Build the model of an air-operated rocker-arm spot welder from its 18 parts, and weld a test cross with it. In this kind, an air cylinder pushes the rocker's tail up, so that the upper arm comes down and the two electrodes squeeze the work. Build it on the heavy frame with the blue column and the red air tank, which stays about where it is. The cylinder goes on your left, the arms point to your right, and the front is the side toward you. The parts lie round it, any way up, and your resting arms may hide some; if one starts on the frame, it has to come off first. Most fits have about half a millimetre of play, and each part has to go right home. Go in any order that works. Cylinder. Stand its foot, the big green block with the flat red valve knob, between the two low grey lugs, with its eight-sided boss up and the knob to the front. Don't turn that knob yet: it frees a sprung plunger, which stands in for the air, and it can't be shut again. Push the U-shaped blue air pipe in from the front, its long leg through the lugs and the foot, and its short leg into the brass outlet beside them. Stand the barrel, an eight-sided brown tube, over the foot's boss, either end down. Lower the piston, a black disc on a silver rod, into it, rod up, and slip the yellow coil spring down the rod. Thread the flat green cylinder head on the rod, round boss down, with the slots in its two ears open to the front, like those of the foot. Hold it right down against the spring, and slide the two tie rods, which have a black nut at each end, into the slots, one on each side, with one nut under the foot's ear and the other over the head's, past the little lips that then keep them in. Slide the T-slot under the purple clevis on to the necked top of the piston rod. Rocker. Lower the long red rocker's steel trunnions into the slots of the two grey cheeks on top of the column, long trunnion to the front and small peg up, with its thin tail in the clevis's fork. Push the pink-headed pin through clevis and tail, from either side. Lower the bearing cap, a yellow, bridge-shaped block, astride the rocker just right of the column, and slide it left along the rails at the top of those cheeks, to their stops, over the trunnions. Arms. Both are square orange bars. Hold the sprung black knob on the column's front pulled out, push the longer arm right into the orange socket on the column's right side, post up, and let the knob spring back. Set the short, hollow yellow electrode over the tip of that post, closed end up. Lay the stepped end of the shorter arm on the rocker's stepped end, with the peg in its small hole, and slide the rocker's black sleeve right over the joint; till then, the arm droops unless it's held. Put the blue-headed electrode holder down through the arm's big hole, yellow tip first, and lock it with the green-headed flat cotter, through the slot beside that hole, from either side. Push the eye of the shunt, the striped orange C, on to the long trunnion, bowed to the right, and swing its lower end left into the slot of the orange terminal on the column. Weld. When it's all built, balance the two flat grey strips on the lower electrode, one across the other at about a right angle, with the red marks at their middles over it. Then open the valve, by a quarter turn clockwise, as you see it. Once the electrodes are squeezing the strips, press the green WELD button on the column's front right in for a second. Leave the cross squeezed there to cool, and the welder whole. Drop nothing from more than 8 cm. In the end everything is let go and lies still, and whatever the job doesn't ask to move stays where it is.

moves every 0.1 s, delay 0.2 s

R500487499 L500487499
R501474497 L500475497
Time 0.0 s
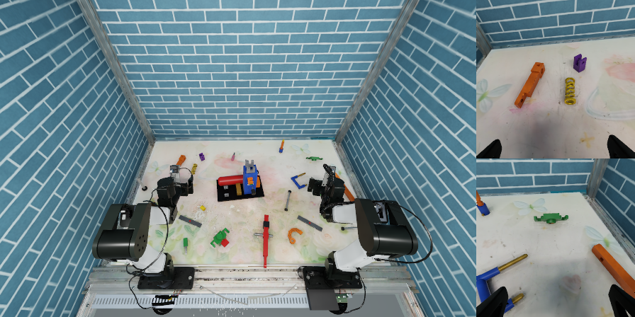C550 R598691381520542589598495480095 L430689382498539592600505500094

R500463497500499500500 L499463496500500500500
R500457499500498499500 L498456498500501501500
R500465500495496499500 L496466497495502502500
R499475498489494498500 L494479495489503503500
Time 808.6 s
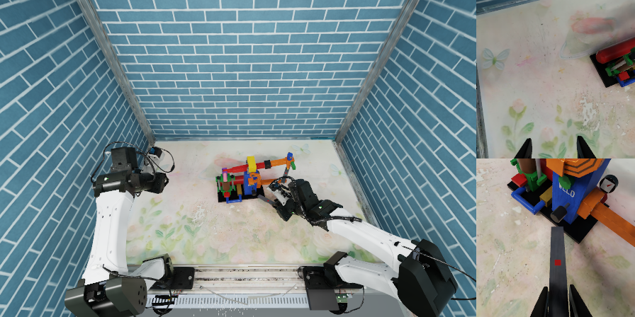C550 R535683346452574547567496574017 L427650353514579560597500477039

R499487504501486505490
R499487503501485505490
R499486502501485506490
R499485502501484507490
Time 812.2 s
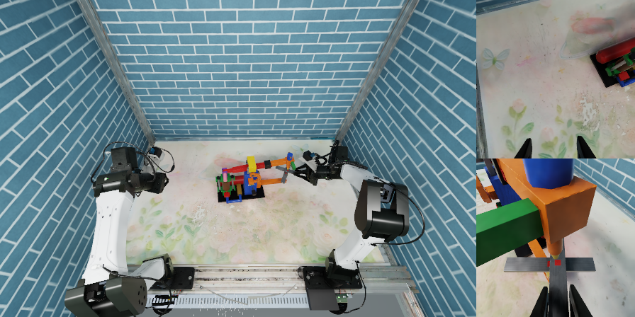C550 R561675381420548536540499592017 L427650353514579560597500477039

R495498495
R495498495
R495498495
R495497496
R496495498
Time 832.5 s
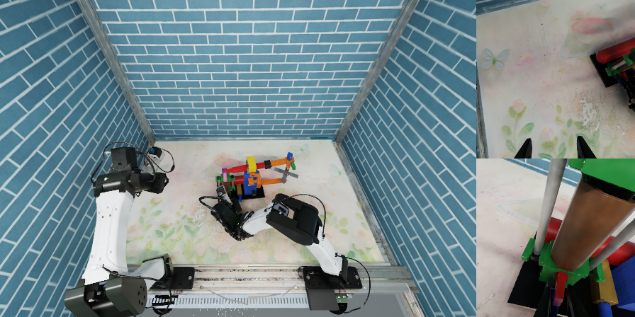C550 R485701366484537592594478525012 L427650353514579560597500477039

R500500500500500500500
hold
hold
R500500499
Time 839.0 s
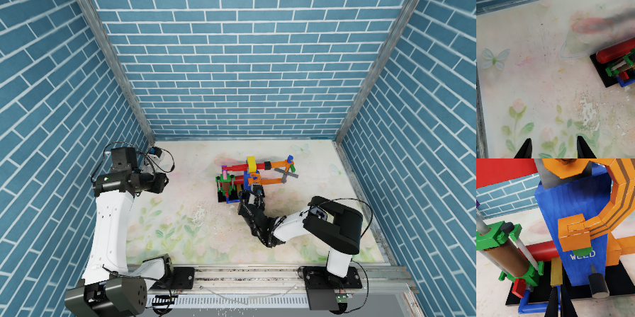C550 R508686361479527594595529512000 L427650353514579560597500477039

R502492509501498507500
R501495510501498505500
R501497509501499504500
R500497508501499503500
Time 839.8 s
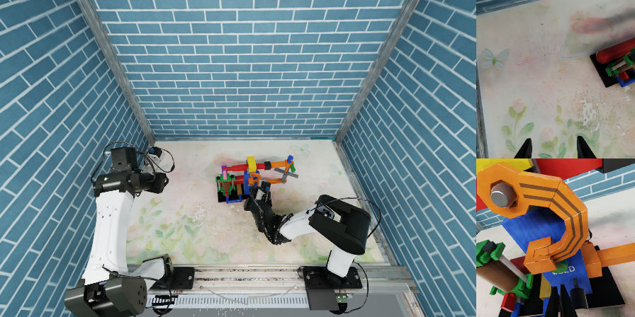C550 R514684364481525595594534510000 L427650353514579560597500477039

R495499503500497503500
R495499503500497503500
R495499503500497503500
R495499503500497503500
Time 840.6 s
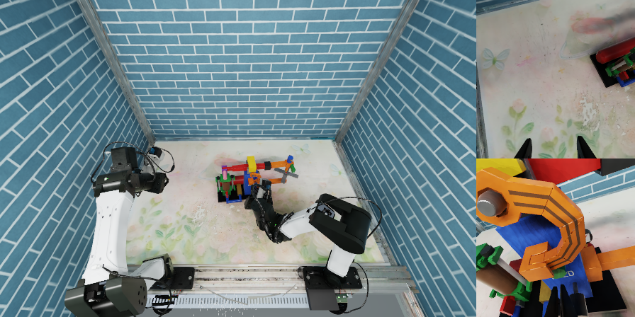C550 R514683366479524595593536511000 L427650353514579560597500477039

R499502500
hold
hold
hold
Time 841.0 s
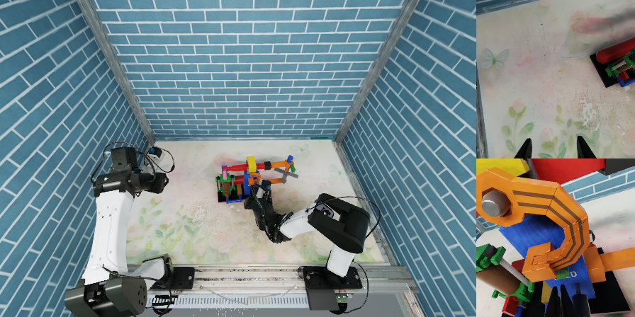C550 R513684366478524595592536512000 L427650353514579560597500477039

R499500502
R499500504
R499500506
R499499507
R499499507
R499498507
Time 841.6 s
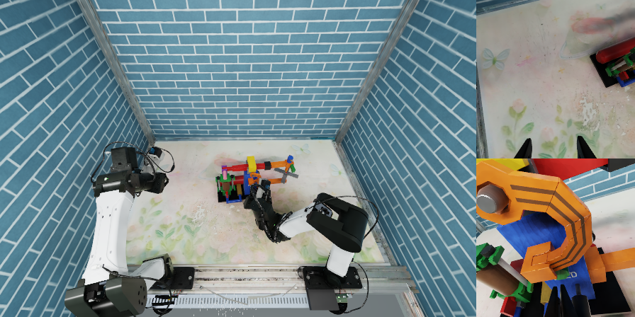C550 R513684366479524595593535512000 L427650353514579560597500477039

R498498507
R498498507
R498498507
R498499507
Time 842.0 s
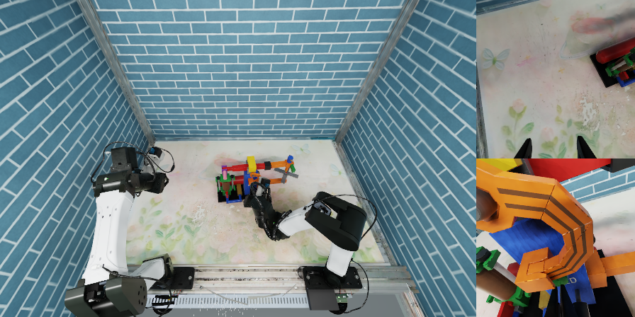C550 R513685368479525595593535511000 L427650353514579560597500477039

R498498508
R498498509
R499498507
R499497506
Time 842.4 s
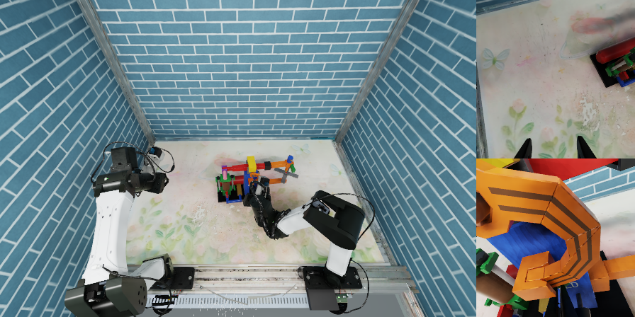C550 R513685370479525595593535512000 L427650353514579560597500477039

R499497505
R499497505
R499497505
R499497505
R500497505
R500497505
R500497505
R500497505
R500497505
R500497505
R500497505
R500497505
R500497505
R500497505
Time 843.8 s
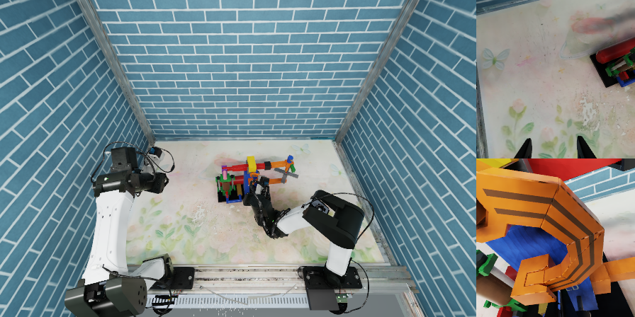C550 R512685370479525595593535512000 L427650353514579560597500477039

R500497505
R500497505
R500497505
R500497505
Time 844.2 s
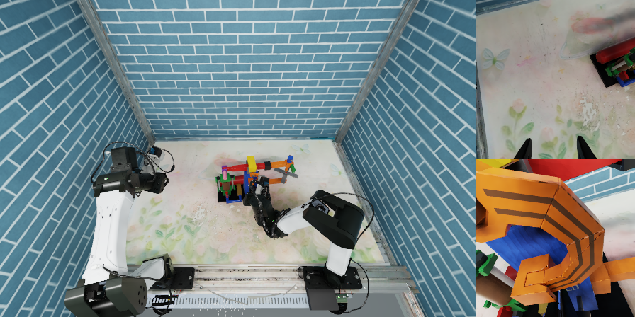C550 R512685370479525595593535512000 L427650353514579560597500477040

R500497505
R500497505
R500497505
R500497505
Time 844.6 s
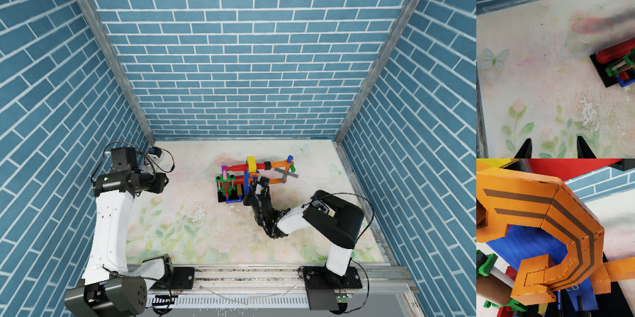C550 R512685370479525595593535512000 L427650353514579560597500477040

R500497502
R500497499
R500498497
R500498494
R500498492
R502498491
R504498485
R505498481
R506497481
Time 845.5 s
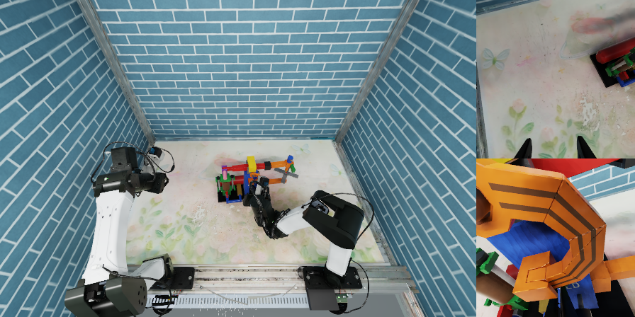C550 R512685369478525594593534512000 L427650353514579560597500477040

R507494483501502503500
R508493485501503504500
R508493486501503504500
R508493487501503503500
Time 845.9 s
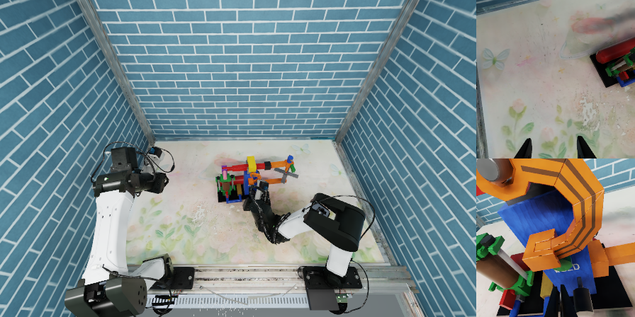C550 R512686364477526594593533514000 L427650353514579560597500477040

R508494487501503503500
R508494490501503503500
R508495491500503503500
R508494492500503502500
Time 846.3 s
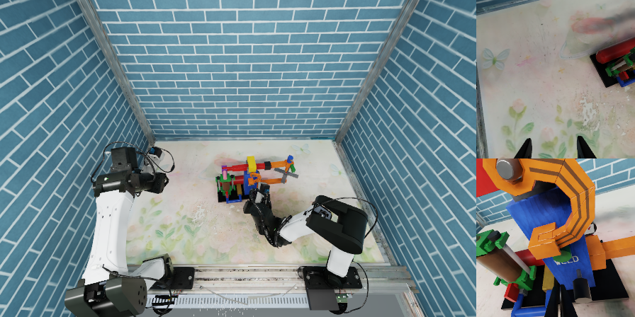C550 R512686362477525594593534514000 L427650353514579560597500477040

R507495492500503502500
R507497493
R508500494
R508500494
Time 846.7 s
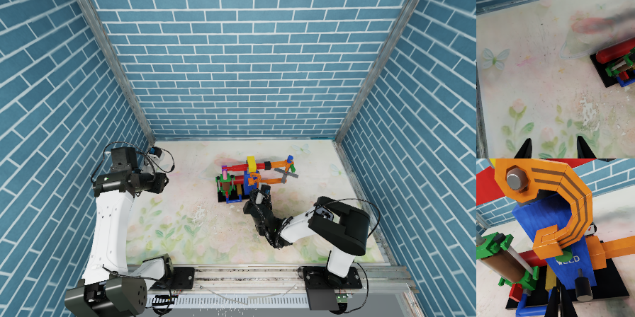C550 R512684361477524594592536513000 L427650353514579560597500477040

R508500494
R507500495
R505501497
R503502499
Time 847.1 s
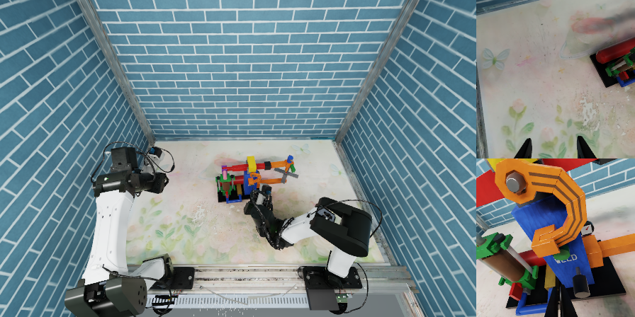C550 R513684359478524595592537512000 L427650353514579560597500477040

R501502500
hold
hold
hold
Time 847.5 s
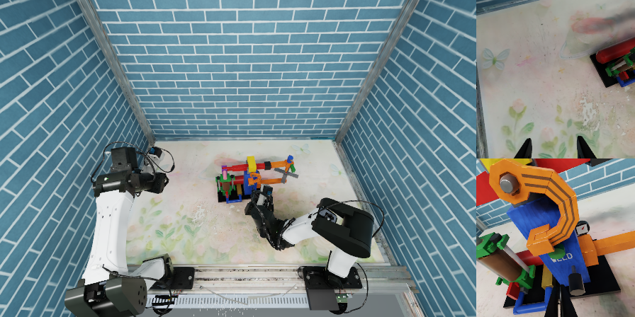C550 R514684359479525595593536511000 L427650353514579560597500477040

R500505499498496495540
R501509497494494490540
R504506496492491487540
R506501496491489485521
R509498495490489486513
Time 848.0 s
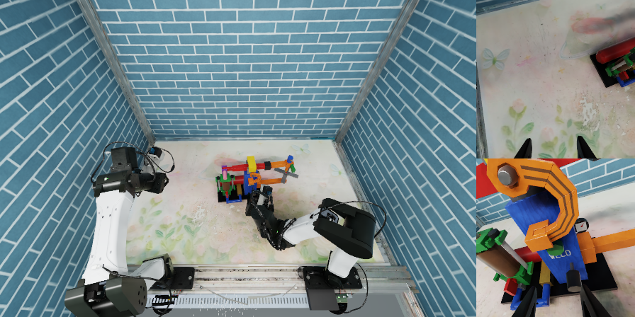C550 R515685358478528594594533512043 L427650353514579560597500477040

R512500494489489485500
R514502490488488485500
R516503488487487484500
R520503485486486484500
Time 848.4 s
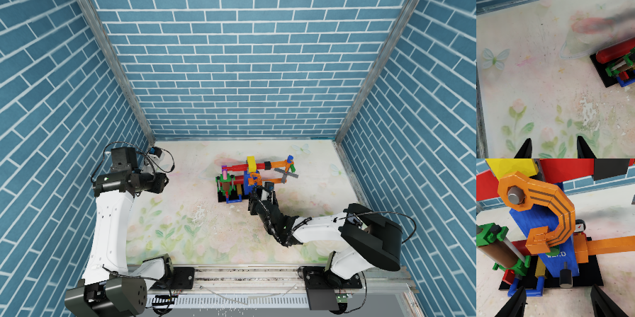C550 R518681357475537590595525517059 L427650353514579560597500477040

R524503482484485483500
R529502481483485482500
R533499482482485482500
R535495489484486483500
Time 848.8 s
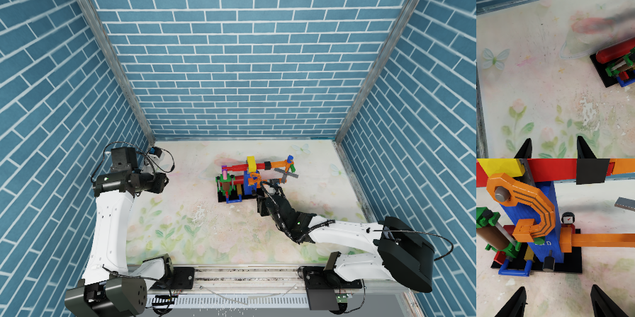C550 R527679353472549582596516523059 L427650353514579560597500477040

R536493495485487484500
R528496497487489487500
R526494499488490489500
R526490501489490491500
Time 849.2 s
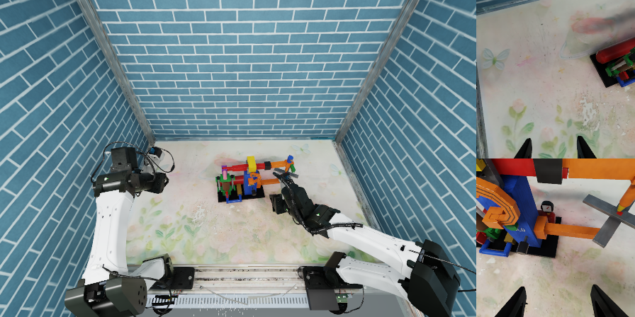C550 R540675353475563574596506527059 L427650353514579560597500477040

R527486504491492493500
R528482504492492495500
R528482502492492496500
R526483501492492497500
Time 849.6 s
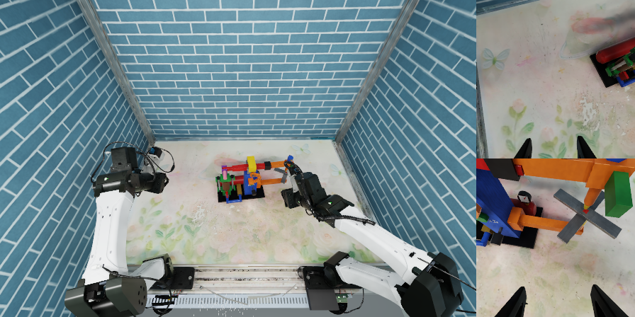C550 R552672355481572567596499528059 L427650353514579560597500477040

R526481498493492498500
R527481495492492499500
R525482494492492499500
R528478489493492501500
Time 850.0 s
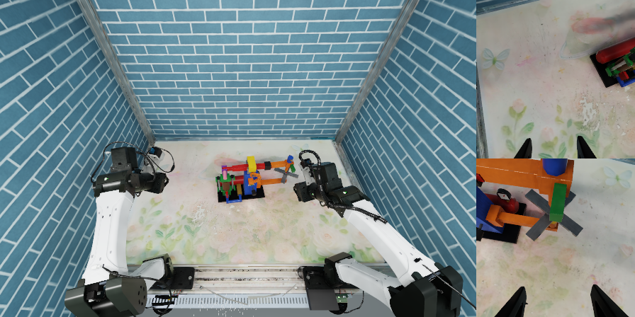C550 R564666357484577562596497528059 L427650353514579560597500477040

R531476485492491503500
R531475487495495503500
R525475491498497503500
R519478494500498503500
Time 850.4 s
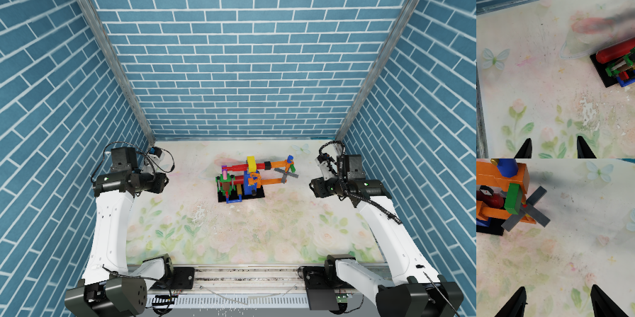C550 R578658355487580559597497525059 L427650353514579560597500477040

R520478497501500503500
R513483500501499503500
R502490501500497504500
R494496501500495504500
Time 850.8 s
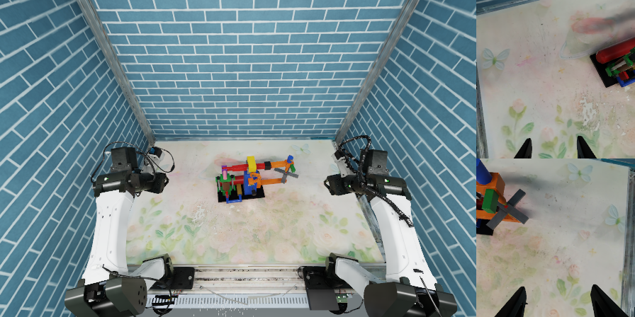C550 R588651353490579561598497520059 L427650353514579560597500477040

R493497502500495504500
R493496503500495503500
R493496503500496503500
R494496503501497503500
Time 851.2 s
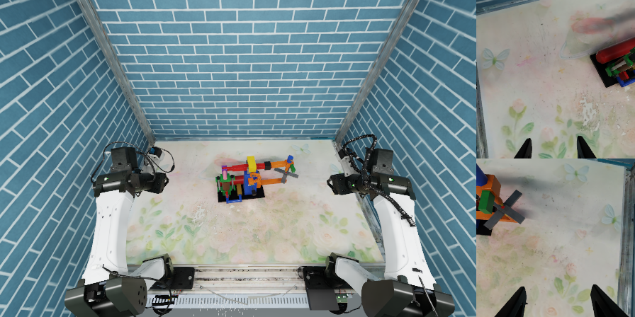C550 R589651353489579560598498520059 L427650353514579560597500477040

R496497502501498502500
R498498501
hold
hold
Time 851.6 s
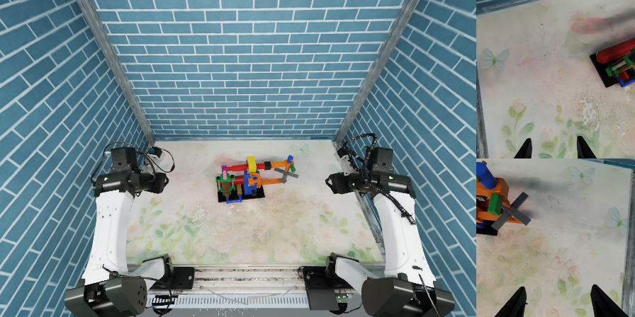C550 R588650353485579560597500523059 L427650353514579560597500477040

hold
hold
hold
hold
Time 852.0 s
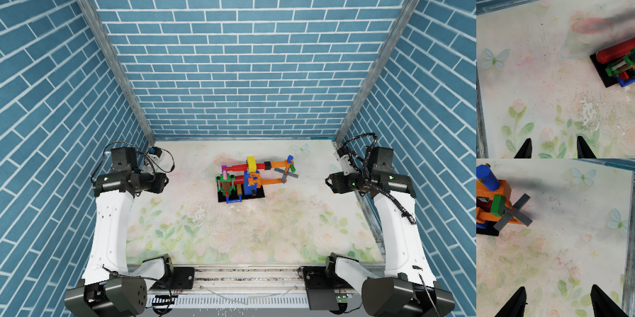C550 R588649353485578560597500524059 L427650353514579560597500477040

hold
hold
hold
hold
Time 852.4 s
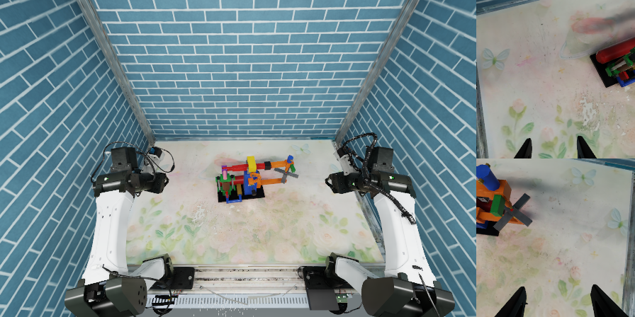C550 R588649353485578560597500524059 L427650353514579560597500477040

hold
hold
hold
hold
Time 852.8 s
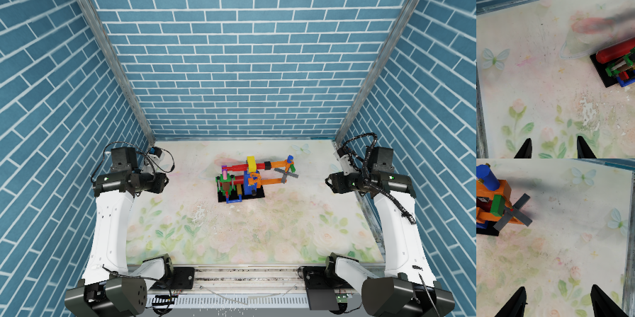C550 R588649353485578560597500524059 L427650353514579560597500477040

done
